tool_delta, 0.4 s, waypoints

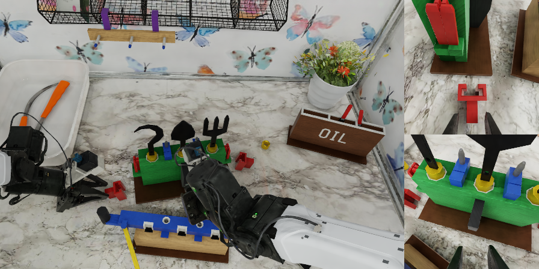R 21 590 299, -34 68 65, 89 0 46, 29. L -194 657 317, 80 58 17, 22 -1 -98, 29. Camera 698, 5 80 60, 100 -6 0

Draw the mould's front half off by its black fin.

R513502501481509516501 L511501480501502502501
